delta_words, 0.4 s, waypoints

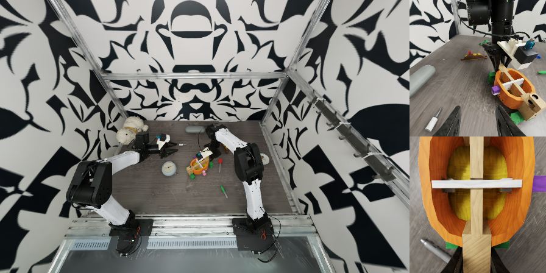R 34 740 415, -21 97 -14, -56 0 83, 26. L -174 647 434, 93 27 27, 28 0 -96, 39. Camera 801, 0 78 63, 100 -1 0

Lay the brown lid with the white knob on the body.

R right 1 near 1 cw 1 open 21 L right 0 tipaway 0 open 1
